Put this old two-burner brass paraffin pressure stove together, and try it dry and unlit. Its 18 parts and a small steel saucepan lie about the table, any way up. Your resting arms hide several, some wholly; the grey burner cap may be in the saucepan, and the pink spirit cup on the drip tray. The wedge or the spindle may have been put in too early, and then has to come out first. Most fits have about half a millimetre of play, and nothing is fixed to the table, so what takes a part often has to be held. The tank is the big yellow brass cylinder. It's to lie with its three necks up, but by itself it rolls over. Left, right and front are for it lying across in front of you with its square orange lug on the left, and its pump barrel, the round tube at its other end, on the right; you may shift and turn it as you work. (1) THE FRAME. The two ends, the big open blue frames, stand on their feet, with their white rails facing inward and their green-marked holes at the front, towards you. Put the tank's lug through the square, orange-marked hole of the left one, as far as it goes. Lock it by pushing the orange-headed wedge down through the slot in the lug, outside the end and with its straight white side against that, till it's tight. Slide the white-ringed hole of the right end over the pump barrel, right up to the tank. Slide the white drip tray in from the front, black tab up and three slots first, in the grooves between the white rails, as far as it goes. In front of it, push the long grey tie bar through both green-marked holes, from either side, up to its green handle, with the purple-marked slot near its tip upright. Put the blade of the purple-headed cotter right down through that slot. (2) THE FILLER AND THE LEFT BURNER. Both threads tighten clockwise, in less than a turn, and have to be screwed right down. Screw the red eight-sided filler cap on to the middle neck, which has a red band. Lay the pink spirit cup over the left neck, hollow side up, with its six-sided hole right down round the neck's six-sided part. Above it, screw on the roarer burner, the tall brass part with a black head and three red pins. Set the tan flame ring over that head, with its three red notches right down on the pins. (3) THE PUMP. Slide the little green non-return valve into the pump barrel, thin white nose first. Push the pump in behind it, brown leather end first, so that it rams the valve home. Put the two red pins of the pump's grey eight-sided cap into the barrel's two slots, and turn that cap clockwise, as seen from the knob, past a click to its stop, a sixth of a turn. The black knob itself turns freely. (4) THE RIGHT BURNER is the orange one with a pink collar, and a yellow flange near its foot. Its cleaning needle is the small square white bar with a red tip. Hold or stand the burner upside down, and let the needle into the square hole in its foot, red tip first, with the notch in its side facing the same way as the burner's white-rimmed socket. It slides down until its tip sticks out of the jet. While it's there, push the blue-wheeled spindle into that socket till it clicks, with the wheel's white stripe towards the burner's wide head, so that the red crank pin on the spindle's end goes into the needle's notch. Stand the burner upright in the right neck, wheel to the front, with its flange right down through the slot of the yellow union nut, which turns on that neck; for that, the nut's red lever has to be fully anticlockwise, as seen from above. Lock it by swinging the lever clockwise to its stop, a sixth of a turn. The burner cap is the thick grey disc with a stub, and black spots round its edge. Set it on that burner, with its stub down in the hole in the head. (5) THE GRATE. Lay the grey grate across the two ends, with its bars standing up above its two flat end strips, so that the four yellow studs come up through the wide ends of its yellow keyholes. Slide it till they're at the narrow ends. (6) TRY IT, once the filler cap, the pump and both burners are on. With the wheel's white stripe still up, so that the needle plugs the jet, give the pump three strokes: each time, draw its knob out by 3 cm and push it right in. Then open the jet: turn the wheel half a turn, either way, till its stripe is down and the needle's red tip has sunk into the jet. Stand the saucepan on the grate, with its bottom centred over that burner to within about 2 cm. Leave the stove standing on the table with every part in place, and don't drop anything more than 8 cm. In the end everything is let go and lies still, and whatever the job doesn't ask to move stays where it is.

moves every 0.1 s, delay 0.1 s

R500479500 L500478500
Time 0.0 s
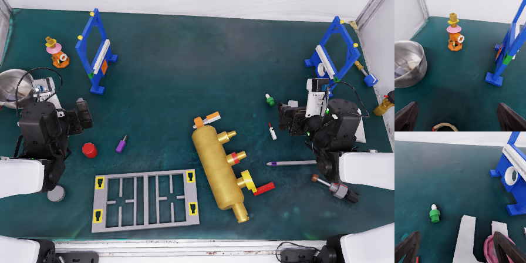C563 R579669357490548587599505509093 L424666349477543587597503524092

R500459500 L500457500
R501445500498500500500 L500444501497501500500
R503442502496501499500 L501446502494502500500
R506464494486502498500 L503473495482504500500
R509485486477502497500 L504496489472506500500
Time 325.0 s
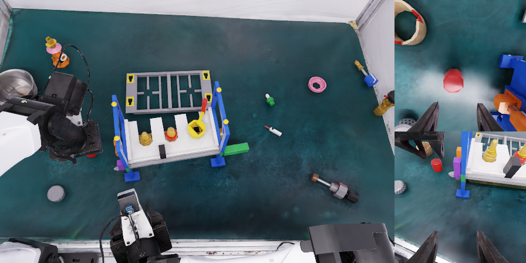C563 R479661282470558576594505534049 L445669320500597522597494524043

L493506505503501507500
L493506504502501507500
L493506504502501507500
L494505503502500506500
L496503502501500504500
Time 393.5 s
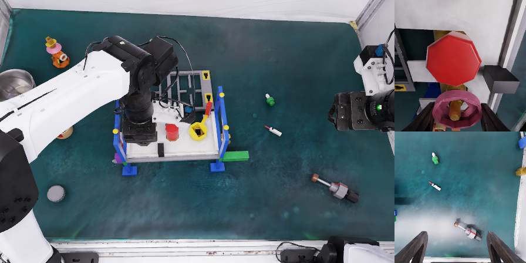C563 R588630326500592540600499502076 L480659327499600499506499400051

L502501501
hold
hold
hold
L501502500
L501503500501501500490
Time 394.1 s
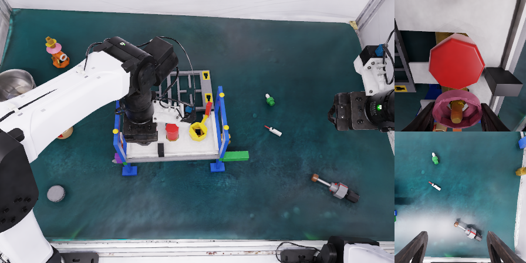C563 R588630326500592540600499502076 L480659327500600500506500400051

L500504500
L500504500
L501503501502501500490
L500504500
L501502500
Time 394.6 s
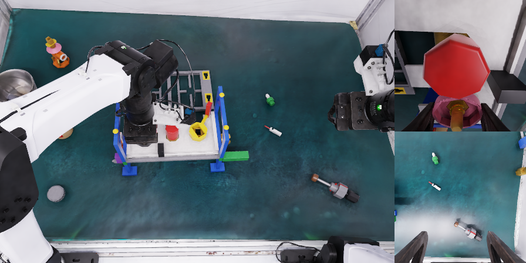C563 R588630326500592540600499502076 L480661328500600500506500400051

hold
hold
hold
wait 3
L499502500
L498502500
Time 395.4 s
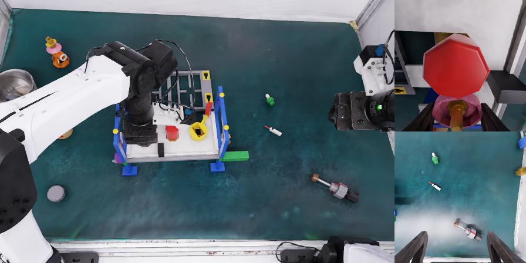C563 R588630326500592540600499502076 L480661328500600501506501400051

L498502500
L498502499
L499502499
L499502499
L499501500
L499500500500500500490
L499500500500500500525
L500500501500500500525
L500500500500500500522
L501497501
L501497502
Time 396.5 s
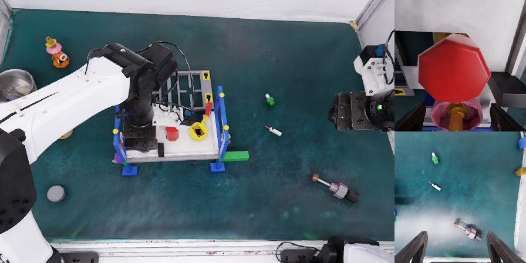C563 R588630326500592540600499502076 L480662327500600501506501400075

L501497502
L503492502
L505486501
L509475501
L511467499
L508475496
L502488493497499502500
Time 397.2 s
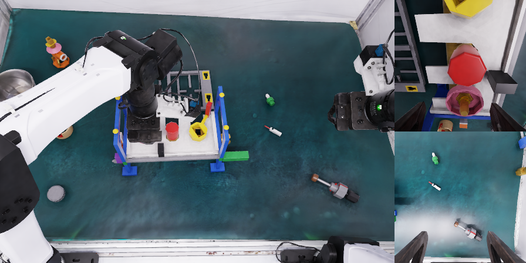C563 R588630326500592540600499502076 L484654330503600504504504400075

L496499491496498503500
L496501493497498502500
L498500496498498501500
L498500497
L499500498
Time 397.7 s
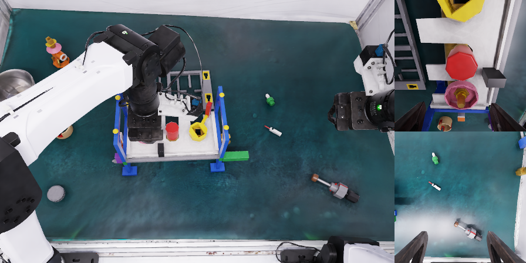C563 R588630326500592540600499502076 L484652329501600502504502400075

hold
hold
hold
hold
hold
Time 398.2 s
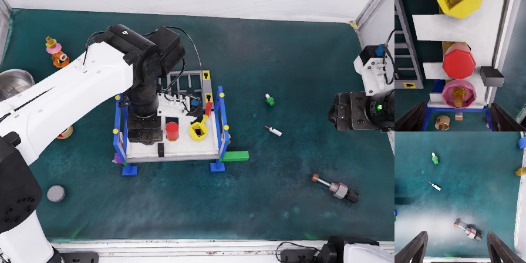C563 R588630326500592540600499502076 L483652328501600501506501400075

R509505511502506498500
R518509523504512495500
R521511528504514495500
R525514532506517494483
R529516533507519493483
R526513528507516494490
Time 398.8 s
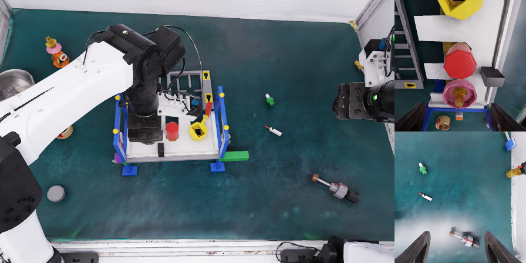C563 R593633333509590542599495490064 L483652328501600501506501400075

R529513529508518493493
R531513531509519492493
R526512525508517494500
R529514526508518493500
R533513527510520493500
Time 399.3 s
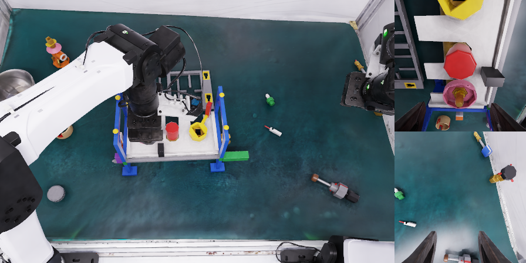C563 R602638343525586544595489470053 L484652328501600501506501400075

R527510521509517494500
R529512521509518493500
R531512521511520492500
R536515523513523491500
R539518521513525491500
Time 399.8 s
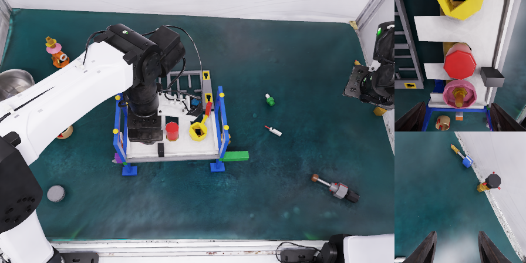C563 R612643351540580545585486450053 L484652328501600501506501400075

R540515519515525491500
R540512517516525491500
R539511514517525490500
R537511511517525490500
R527507507513519492500
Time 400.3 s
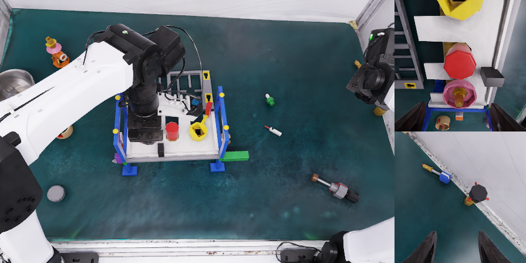C563 R625651357559569541567487427053 L484652328501600501506501400075

R525505504513517493500
R523504502513516493500
R523507500512516493500
R518508499508513494500
R515506498507511495500
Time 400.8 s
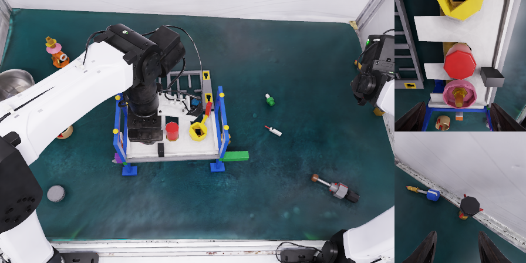C563 R633654359571560538551493415053 L484652328501600501506501400075

R513504497507510495500
R513505496507510495500
R513508495506510495500
R513508495505510495500
R513508495505510496500
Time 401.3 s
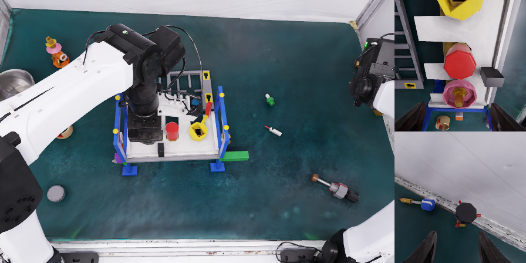C563 R636655360576554535543497410053 L484652328501600501506501400075

R510506495505508496500
R507504495503506497500
R505503495502504497500
R504504495501503498500
R503504495501503498500
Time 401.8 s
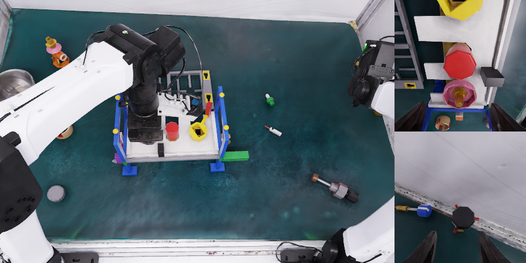C563 R638655360579552533538500408053 L484652328501600501506501400075

R503505494500503498500
R502504495
R502502498
R501501499
hold
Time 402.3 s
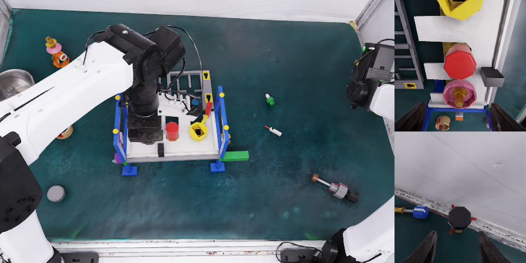C563 R639656358581550531536500407053 L484652328501600501506501400075

hold
hold
R506505500
R512508501
R511508501
R510508504
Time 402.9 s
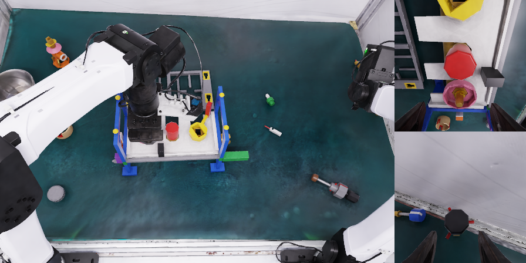C563 R642658358582549530534500406053 L484652328501600501506501400075

R508506508
R508506510500497501500
R507505510500497501500
R504501510501497501500
R504499510501497501500
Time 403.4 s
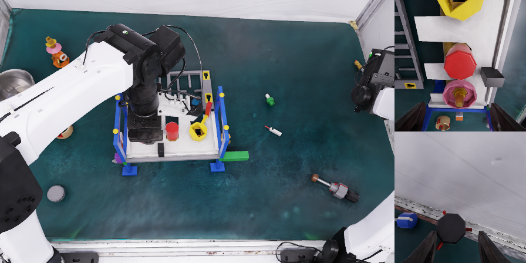C563 R646661358582550528533499405053 L484652328501600501506501400075

R505499510501497501500
R507500510500497501500
R506501510500497501500
R505501509499497501500
R502501508499496501500
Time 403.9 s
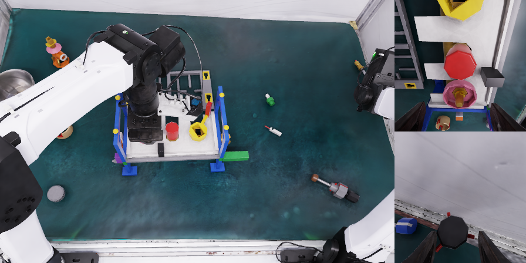C563 R648662359582549529532501405053 L484652328501600501506501400075

R500500507499496501500
R499498507500497501500
R499497507500497501500
R499497507500497501500
R499497507500497501492
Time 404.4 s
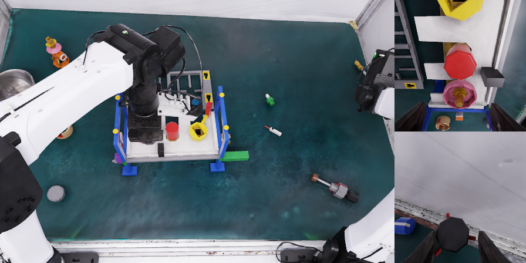C563 R649663359582550529533500406053 L484652328501600501506501400075

R500497505500498500492
R500499503500499500495
R500499502
hold
R499499501501500500460
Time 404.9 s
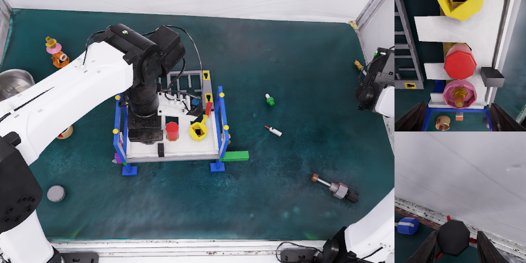C563 R649662361581550530535500406050 L484652328501600501506501400075

hold
hold
hold
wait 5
R501499500500500500514
R501499500500500500512
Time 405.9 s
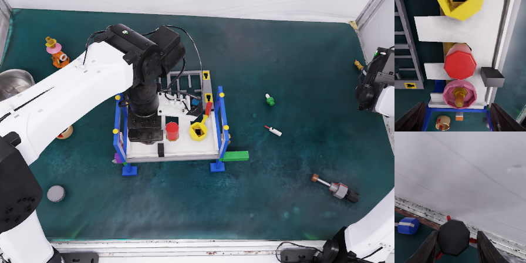C563 R649662361581550530535500406050 L484652328501600501506501400075

R500499500500500500511
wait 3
R493495497
R488492495
R485490493
R486490492
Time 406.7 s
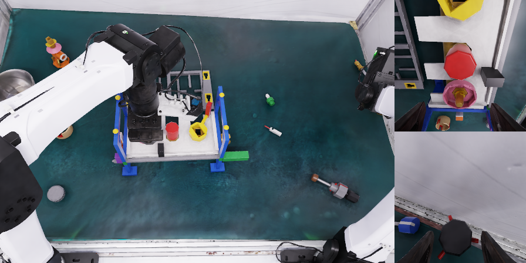C563 R648662361581550531536500407061 L484652328501600501506501400075

R488491490
R490495487
R489497486497502500500
R489496487497502500500
R489495487498502499500
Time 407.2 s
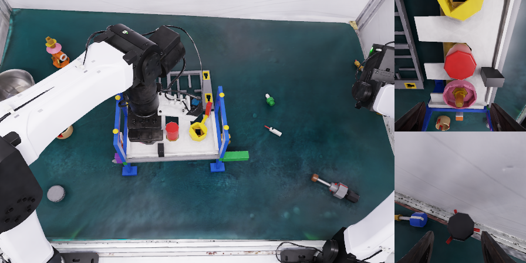C563 R644659361580550532536502407061 L484652328501600501506501400075

R490495487498502499500
R491495487498502499500
R494497488497502499500
R496499489497502499500
R497500489497501499500
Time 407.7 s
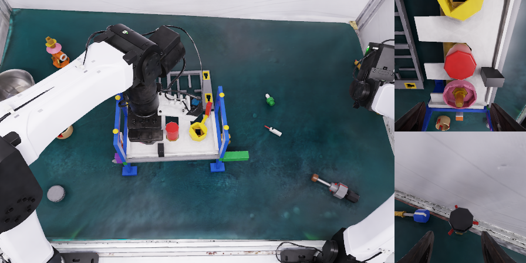C563 R641657360580550532536502407061 L484652328501600501506501400075

R497499490
R497499491
R498498493
R498499495
R499501497
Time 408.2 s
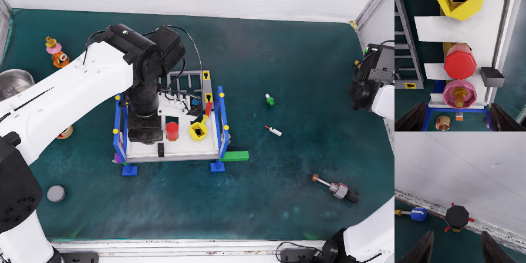C563 R641657358581550531536501407061 L484652328501600501506501400075

R500501498
hold
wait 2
R500500500500500500492
R500500500500500500492
R500500500500500500494
